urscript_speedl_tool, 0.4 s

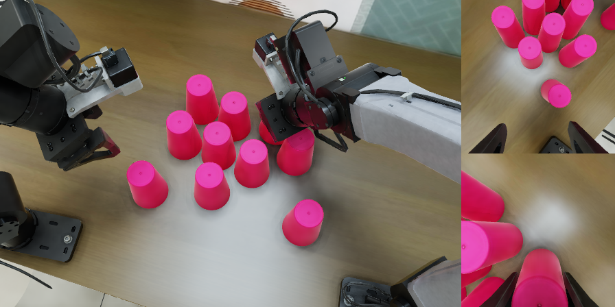R 73 641 358, -25 87 43, 87 0 50, 50. L -178 533 267, 40 90 18, 45 -3 -89, 64. Camera 705, -1 92 40, 100 1 0

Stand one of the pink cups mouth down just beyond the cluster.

speedl(in_tool([0.000, 0.000, 0.000, 0.00, 0.00, 0.00]), a=5) # right
rq_move(121) # right
speedl(in_tool([-0.033, 0.067, 0.096, -0.15, 0.00, 0.27]), a=5) # left
rq_move(79) # left
